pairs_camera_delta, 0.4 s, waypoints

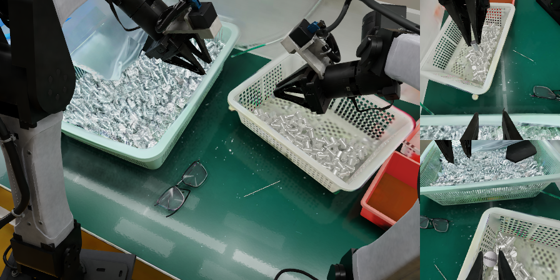R 136 -95 626, -75 2 66, 49 -66 57, 15. L -14 -141 609, 69 58 44, -45 81 -36, 24. Camera 611, 0 -58 -82

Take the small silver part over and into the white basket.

R: position x=+50 y=-26 z=+54 rotation rx=-2.2 ry=+11.7 rz=-2.1 grip=-4 | L: position x=-29 y=-16 z=+50 rotation rx=+8.1 ry=-9.0 rz=+9.0 grip=+1
